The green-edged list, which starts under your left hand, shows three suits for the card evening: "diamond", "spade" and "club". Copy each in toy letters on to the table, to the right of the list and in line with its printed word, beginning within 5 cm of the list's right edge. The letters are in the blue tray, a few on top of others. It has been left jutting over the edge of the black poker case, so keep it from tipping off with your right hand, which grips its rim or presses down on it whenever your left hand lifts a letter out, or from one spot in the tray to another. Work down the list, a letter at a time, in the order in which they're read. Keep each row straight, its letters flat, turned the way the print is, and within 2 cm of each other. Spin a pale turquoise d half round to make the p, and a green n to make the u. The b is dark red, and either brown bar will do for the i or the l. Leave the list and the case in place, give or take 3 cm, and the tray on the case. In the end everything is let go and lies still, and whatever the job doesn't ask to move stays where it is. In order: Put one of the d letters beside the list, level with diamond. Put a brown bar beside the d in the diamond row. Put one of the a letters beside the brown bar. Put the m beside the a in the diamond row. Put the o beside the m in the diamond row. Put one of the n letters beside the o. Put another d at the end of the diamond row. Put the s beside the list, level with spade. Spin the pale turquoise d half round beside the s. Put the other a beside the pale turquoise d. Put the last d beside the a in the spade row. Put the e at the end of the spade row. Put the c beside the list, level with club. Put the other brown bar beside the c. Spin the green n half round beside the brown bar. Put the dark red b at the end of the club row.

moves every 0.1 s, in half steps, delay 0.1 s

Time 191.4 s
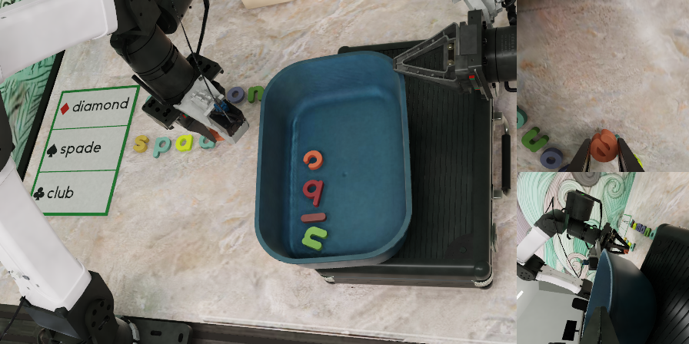C556 R478663364401503516506597523000 L413689369514597483433497426024

L512504512506500489500
L512502510504498489500
L512504508504498489500
L512504510504498489500
L512500510504498489500
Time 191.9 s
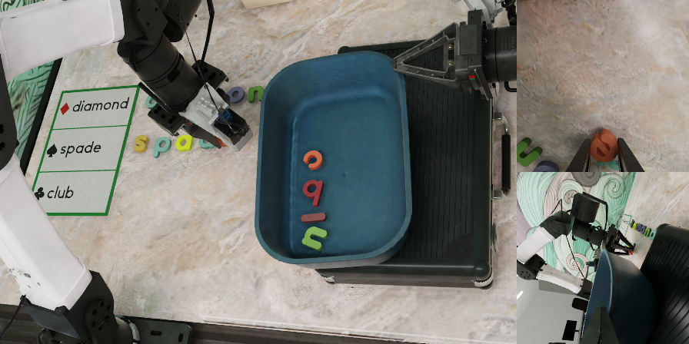C556 R478663364401503516506597523000 L413693369515598483431498427024

L512494510502498489500
L512488510502498489500
L512486508502498489500
L512484508502498489500
L512484508502498489500
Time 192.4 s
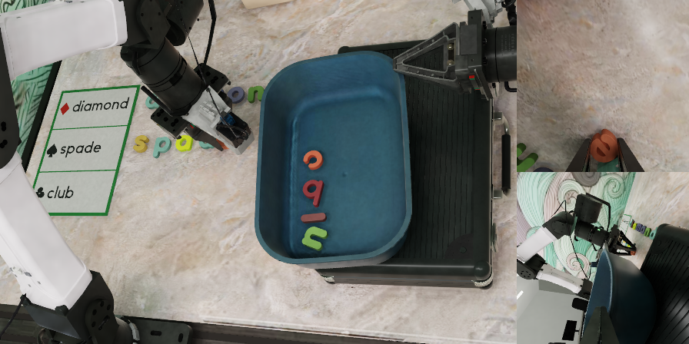C556 R478663364401503516506597523000 L413695369515598483431498428024

L512484508502498489500
L512486508503498491500
L509486507503498493500
L508486509
L505488507
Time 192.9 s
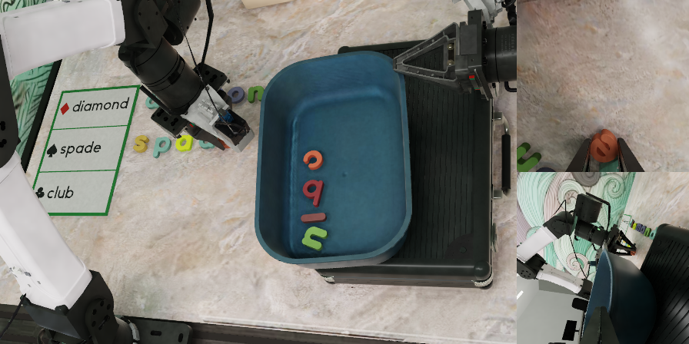C556 R478663364401503516506597523000 L414694369518597483432500427024

L503490508
L501492504
hold
hold
hold
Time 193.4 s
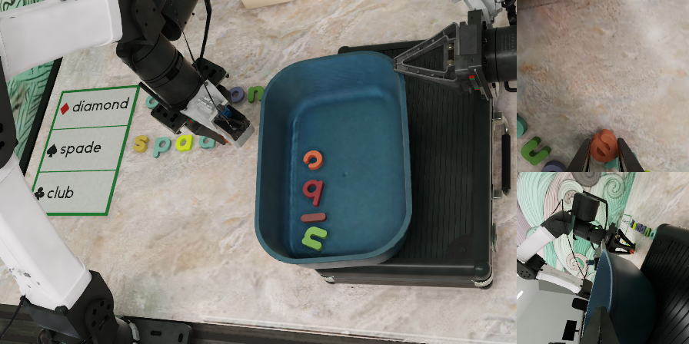C556 R478663364401503516506597523000 L414693370520597485432502427024

hold
L497506496498498502500
L497512494494496503500
L497516492492496503500
L496520490492496503500
L494520491492498503500
L496522490492498503500
L496522490492498503500
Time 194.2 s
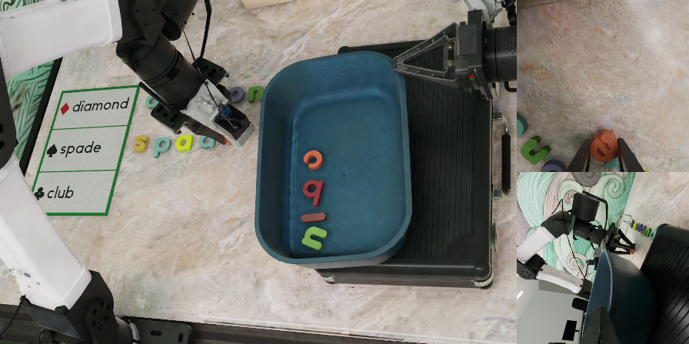C556 R478663364401503516506597523000 L414693370520597485433502426024

L496522490492498503500
L494522491492498503500
L496522490492500503500
L496520490492500503514
L497512494496500503511
L497506496498500502506
hold
